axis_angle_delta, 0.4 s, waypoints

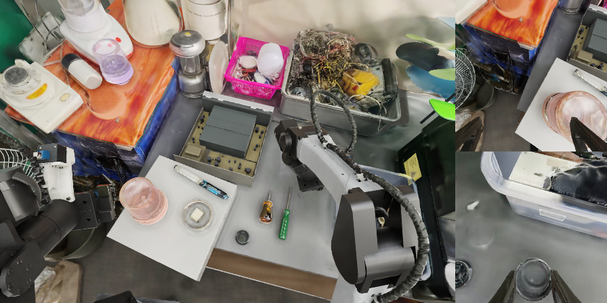R 374 -236 66, 3 -58 -81, -99 -12 4, 39. L 223 297 257, 68 15 -72, 21 -98 -1, 92. Camera 84 9 699, 50 4 -86, 9 -100 1

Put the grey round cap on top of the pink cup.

right position: -1.2 6.9 6.4; rotation: 0.01 -0.05 1.00 27.2; gripper: 0.0
left position: 3.6 9.2 3.7; rotation: -0.09 0.14 0.99 15.9; gripper: 9.3
